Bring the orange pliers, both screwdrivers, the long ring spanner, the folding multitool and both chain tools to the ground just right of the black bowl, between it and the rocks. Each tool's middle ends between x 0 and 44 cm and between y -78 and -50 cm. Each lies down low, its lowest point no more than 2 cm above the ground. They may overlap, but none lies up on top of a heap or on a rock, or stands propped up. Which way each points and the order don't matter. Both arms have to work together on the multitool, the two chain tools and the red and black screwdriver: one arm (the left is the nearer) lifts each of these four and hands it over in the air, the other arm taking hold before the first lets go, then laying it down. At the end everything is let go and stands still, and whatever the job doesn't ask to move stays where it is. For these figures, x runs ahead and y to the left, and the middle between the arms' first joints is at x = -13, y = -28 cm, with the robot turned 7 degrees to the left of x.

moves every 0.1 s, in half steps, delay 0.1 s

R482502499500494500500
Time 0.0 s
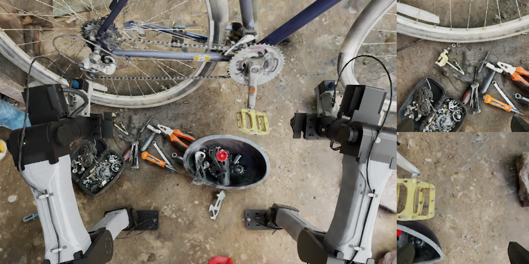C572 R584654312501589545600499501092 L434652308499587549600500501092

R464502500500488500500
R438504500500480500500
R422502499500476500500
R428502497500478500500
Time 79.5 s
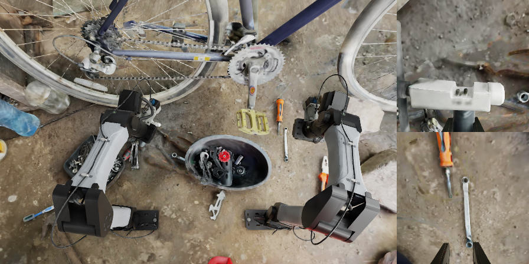C572 R595698316496598519598507483024 L462703316518597517590491457018

R452488441500506526500 L532456494514488471490
R444478434504508530500 L537466488512486467490
R459488455504508524500 L527476484506490476490
R447492461504506526500 L527476482504490476490
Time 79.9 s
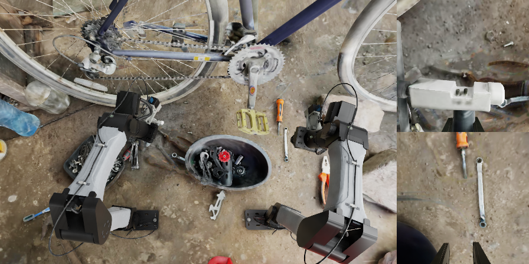C572 R590691307487596524597518481024 L466700315529593521591480462018

R435496458500504530500 L531470486506490474490
R423490451502504534500 L535464484508490469490
R436494466504504528500 L529464486508492475490
R430494473504504532506 L531462484508492471490
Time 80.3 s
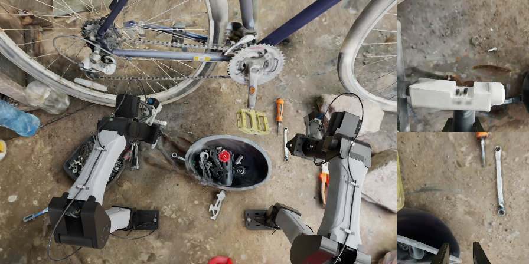C572 R582685302478592531593529480024 L470699314539589523589469467018

R416496473500502536506 L535460484508490467490
R410494472501502538500 L537460482506490466490
R405490482503502542505 L543454479506492464490
R403488488503502546505 L547450477503492462490
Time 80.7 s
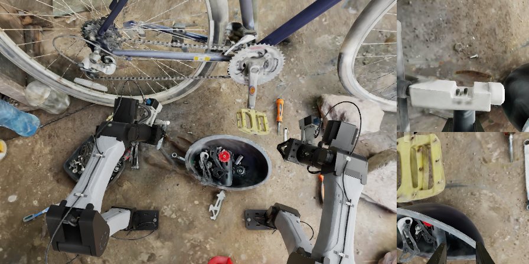C572 R571680298466586538588543482032 L475696313550583526586457472018

R412492496503500542500 L546452475504494464490
R407494492499498546500 L546446475503494460490
R403496490495496548500 L548442473501494458490
R417504487491496543500 L542448471501496462490
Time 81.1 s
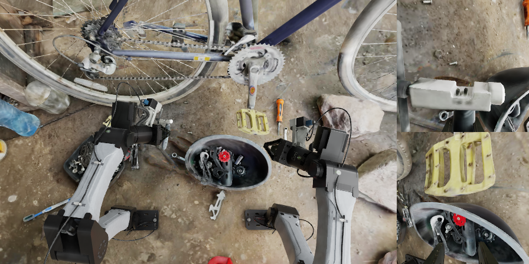C572 R558674299450574545579561489034 L480691312562572529578442477018

R417504483487494547508 L546440471499496458490
R411504484487492549508 L550436469499498454490
R429510483485492539500 L542446469500500464490
R428510479483490541500 L542442465495500460490
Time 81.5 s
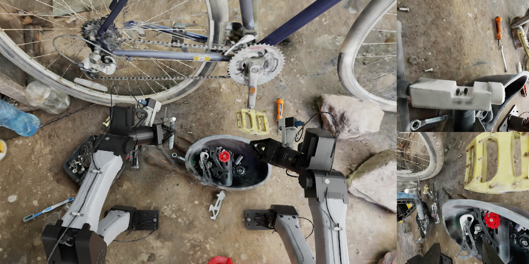C572 R547670298434560546565576495042 L486685311574560532567428480018

R425510483485488545500 L544436465495500456490
R414508478483482551507 L548428461493502448490
R416510471477480554507 L547428455488504447490
R422512469473480554500 L545434449482508447490
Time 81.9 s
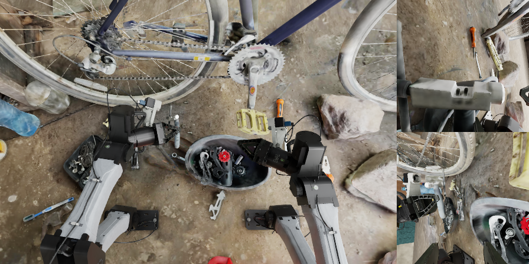C572 R536666298419539544546588506048 L491677310584541535550415481018

R426514467471478552500 L542440443478512447490
R433514462467478548500 L540446437475516450490
R437518458465476544500 L538450433471518450490
R444530468458482539500 L536460432467520456490
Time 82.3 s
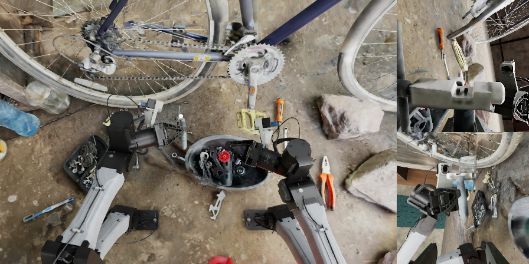C572 R526660294407514534519597514048 L497669306594519530524404483018

R449542481454488531500 L532470432463522460490
R445548490453492521500 L528492444462520470490
R443546494459496515500 L525508458461516479490
R460546501466502506500 L518516473465510488490
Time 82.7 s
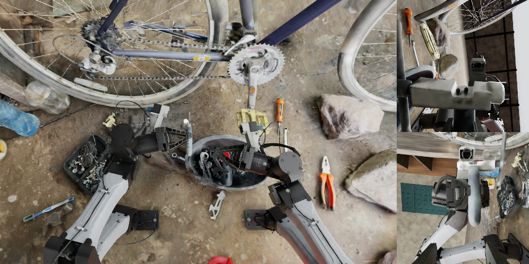C572 R517659290403500523502600505048 L502665300598504519505400494018

R473536510476506502500 L513514479476506494490
R477520516488508499500 L509502479488504495490
R475516516494506498500 L507496480496502494490
R479508515 L507498482
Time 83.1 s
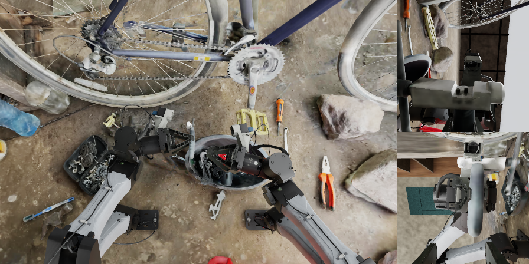C572 R513660290403501523500600499048 L503667298599503517502400506018

R485508509498502498500 L505500486
R488514505 L501498490
R490522501496498496500 L500498494506498498490
R492528499494496496500 L500500494506496500490
